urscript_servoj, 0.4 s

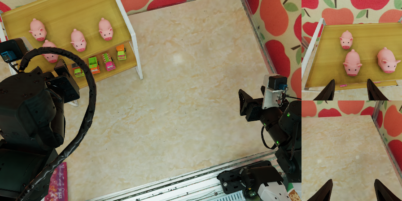R joints -9 46 33 -23 0 -1, 280 -346 182, 81 -13 -57, -15 -99 1, 70. L joints -25 93 102 -42 -23 -15, 438 170 362, 87 4 -50, 4 -100 0, 52. Camera 235 -2 769, 18 -5 -98, -27 -96 0
servoj([-0.1625, 0.7999, 0.5799, -0.3933, -0.0005, -0.0168]) # right
rq_move(66) # right
servoj([-0.4412, 1.6195, 1.7719, -0.7314, -0.4059, -0.2593]) # left
rq_move(114) # left

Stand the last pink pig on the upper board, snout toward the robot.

rq_move(67) # right
servoj([-0.2854, 1.2416, 1.2562, -0.5906, -0.2791, -0.1857]) # left
rq_move(64) # left
